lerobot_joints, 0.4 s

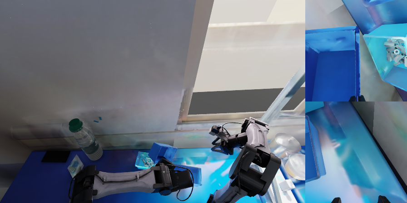R joints -36 96 76 -83 -37 -100, 265 -368 160, 20 61 -77, 88 -45 -13, 38. L joints -82 115 99 -64 -46 44, 183 -87 166, 74 -1 -68, -57 53 -63, 3. Camera -109 -50 892, 70 0 -71, -3 -100 -2
{"right_j1.pos": -35.7, "right_j2.pos": 95.9, "right_j3.pos": 76.0, "right_j4.pos": -83.3, "right_j5.pos": -37.0, "right_j6.pos": -100.2, "right_grip.pos": 41, "left_j1.pos": -82.0, "left_j2.pos": 115.3, "left_j3.pos": 99.3, "left_j4.pos": -63.9, "left_j5.pos": -46.1, "left_j6.pos": 43.8, "left_grip.pos": 3}

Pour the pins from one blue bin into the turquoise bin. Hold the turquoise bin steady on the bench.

{"right_j1.pos": -36.1, "right_j2.pos": 98.2, "right_j3.pos": 75.8, "right_j4.pos": -82.7, "right_j5.pos": -33.7, "right_j6.pos": -102.2, "right_grip.pos": 42, "left_j1.pos": -78.2, "left_j2.pos": 112.9, "left_j3.pos": 100.5, "left_j4.pos": -53.6, "left_j5.pos": -29.7, "left_j6.pos": 46.3, "left_grip.pos": 0}
